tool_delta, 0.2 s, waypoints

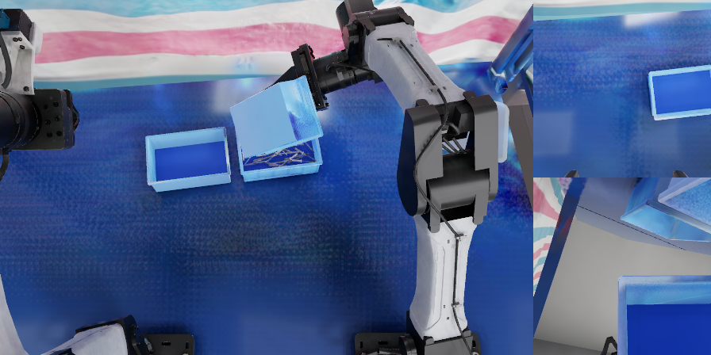R -10 695 400, -94 30 -17, 28 36 -89, 3. L -275 540 279, -1 88 47, 100 1 1, 51. Camera 851, -1 94 35, 100 1 0

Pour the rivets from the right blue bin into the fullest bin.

R496499488499511502497 L500500500500500500501
